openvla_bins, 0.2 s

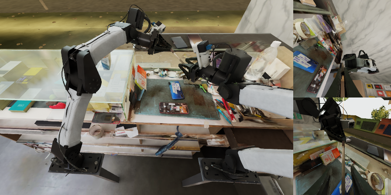R 168 -153 518, -63 -51 58, 75 -60 28, 46. L 102 -231 539, 96 27 5, 12 -22 -97, 9. Camera 549, -2 -64 -77

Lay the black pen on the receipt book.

127 129 133 127 128 128 125 128 128 128 128 128 128 8
